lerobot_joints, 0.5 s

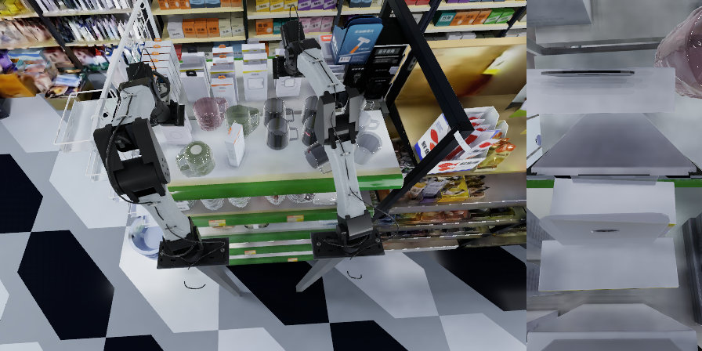R joints 13 144 139 -49 8 11, 610 -110 117, 59 0 -81, 0 -100 0, 83. L joints 13 101 80 -46 7 15, 406 301 119, 39 -3 -92, -6 -100 1, 78. Camera -188 23 827, 47 -2 -88, -6 -100 -1
{"right_j1.pos": 13.1, "right_j2.pos": 143.6, "right_j3.pos": 138.6, "right_j4.pos": -49.4, "right_j5.pos": 7.7, "right_j6.pos": 10.5, "right_grip.pos": 90, "left_j1.pos": 12.8, "left_j2.pos": 101.2, "left_j3.pos": 79.6, "left_j4.pos": -46.4, "left_j5.pos": 6.7, "left_j6.pos": 14.5, "left_grip.pos": 85}

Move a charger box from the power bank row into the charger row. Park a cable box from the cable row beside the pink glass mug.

{"right_j1.pos": 13.1, "right_j2.pos": 141.9, "right_j3.pos": 132.4, "right_j4.pos": -44.5, "right_j5.pos": 7.7, "right_j6.pos": 10.4, "right_grip.pos": 82, "left_j1.pos": 13.4, "left_j2.pos": 98.7, "left_j3.pos": 74.4, "left_j4.pos": -42.3, "left_j5.pos": 7.4, "left_j6.pos": 15.5, "left_grip.pos": 78}
